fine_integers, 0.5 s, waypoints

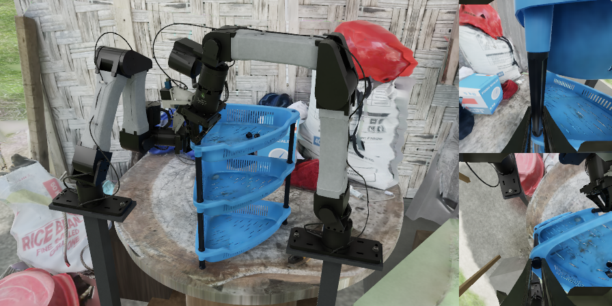R 64 37 409, 5 27 -96, 98 -17 0, 16. L 304 95 276, 23 -97 -6, -97 -23 0, 17. Camera -818 -287 879, 85 23 -48, 27 -96 0
6401,3734,40861,-22581,-18936,-3223,1586,30449,9522,27616,14301,-11289,13384,1714

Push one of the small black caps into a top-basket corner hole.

6406,3762,40512,-22654,-18998,-3089,188,30396,9611,27276,14543,-11149,13318,0
